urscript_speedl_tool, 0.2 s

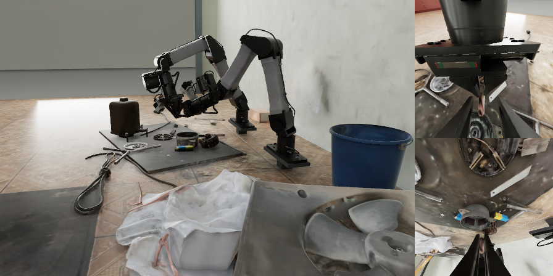R -136 287 1398, 28 94 -21, 59 0 81, 9. L -110 273 1387, -71 43 55, 61 1 79, 42. Camera 410, 0 27 96, 100 0 0

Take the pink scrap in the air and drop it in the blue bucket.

speedl(in_tool([0.003, 0.002, 0.002, 0.00, 0.00, 0.00]), a=5) # right
rq_move(255) # right
speedl(in_tool([0.001, -0.004, 0.003, 0.00, 0.00, 0.00]), a=5) # left
rq_move(137) # left
